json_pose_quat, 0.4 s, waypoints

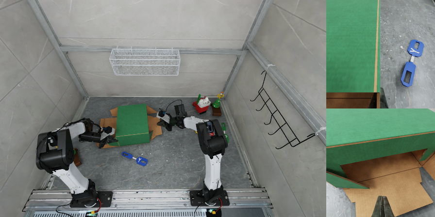R 417 -36 77, 15 86 -48, 99 -16 3, 0. L 293 221 83, 10 -85 -52, -99 -12 1, 2. Camera -124 -42 876, 65 -2 -76, -1 -100 2
{"right": {"position": [0.417, -0.036, 0.077], "rotation": [0.319, -0.651, -0.564, -0.395], "gripper": 0.000}, "left": {"position": [0.293, 0.221, 0.083], "rotation": [0.328, 0.655, -0.575, 0.364], "gripper": 0.002}}

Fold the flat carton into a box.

{"right": {"position": [0.481, -0.054, 0.078], "rotation": [0.285, -0.708, -0.518, -0.387]}, "left": {"position": [0.294, 0.221, 0.075], "rotation": [0.320, 0.647, -0.586, 0.367], "gripper": 0.000}}
